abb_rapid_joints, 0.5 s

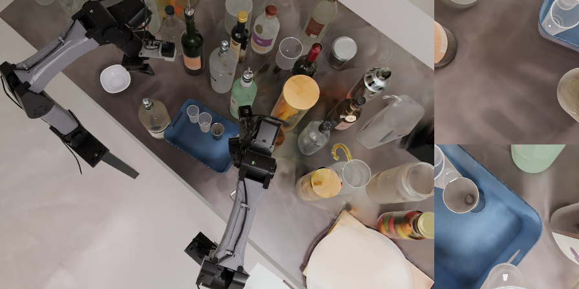R joints 22 88 89 -68 -12 -25, 308 -142 230, 27 35 -90, 76 -65 -3, 47. L joints -11 91 99 -82 18 45, 310 202 251, 20 -34 -92, -85 -52 1, 54. Camera 82 -225 1218, 17 13 -98, 65 -76 1
T_ROB_R: MoveAbsJ [22.0,87.5,89.2,-67.9,-12.3,-24.7], vmax, fine, tool0;
T_ROB_R: g_MoveTo 46.9;
T_ROB_L: MoveAbsJ [-11.0,90.8,99.2,-81.8,18.2,45.4], vmax, fine, tool0;
T_ROB_L: g_MoveTo 53.9;

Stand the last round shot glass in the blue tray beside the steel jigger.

T_ROB_R: MoveAbsJ [25.6,92.2,95.1,-65.7,-11.7,-23.6], vmax, fine, tool0;
T_ROB_R: g_MoveTo 42.5;
T_ROB_L: g_MoveTo 53.6;
